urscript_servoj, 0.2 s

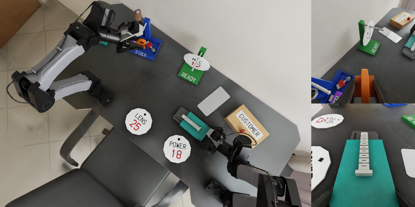R joints 31 99 14 41 -49 -37, 166 -147 17, 2 89 -45, 100 -2 0, 82. L joints 1 53 48 -40 42 36, 256 299 232, 55 -65 -53, -78 -63 -4, 29. Camera -6 7 952, 15 12 -98, 63 -78 0
servoj([0.5366, 1.7295, 0.2369, 0.7229, -0.8564, -0.6512]) # right
rq_move(27) # right
servoj([0.0241, 0.9180, 0.8443, -0.6928, 0.7294, 0.6257]) # left
rq_move(174) # left

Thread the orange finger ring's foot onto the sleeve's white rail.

rq_move(74) # right
servoj([-0.2918, 0.8895, 0.7633, -0.5077, 0.5763, 0.4397]) # left
rq_move(219) # left
